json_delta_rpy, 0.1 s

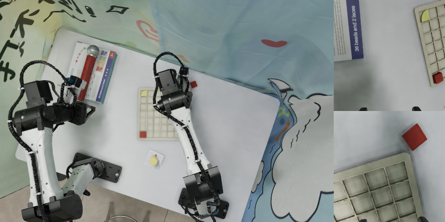R 375 -3 79, 22 -13 -97, 6 -99 15, 43. L 230 293 172, 31 -33 -89, 0 -94 34, 39. Camera 272 18 1034, 4 1 -100, 31 -95 0

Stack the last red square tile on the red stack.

{"right": {"position": {"x": 7.0, "y": -2.9, "z": -0.4}, "rotation": {"roll": 0.3, "pitch": -1.5, "yaw": -3.8}, "grip": 0.47}}
